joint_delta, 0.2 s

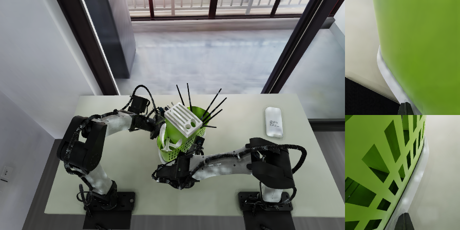R joints 82 106 68 -56 55 110, 177 -21 96, 80 -15 -58, -32 -92 -20, 0. L joints -20 97 50 -14 58 45, 272 60 100, -5 -89 -46, -98 -4 18, 0. Camera -159 33 875, 55 3 -83, 1 -100 -3

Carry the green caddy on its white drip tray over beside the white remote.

R493435453569557475501 L422542525569566459500
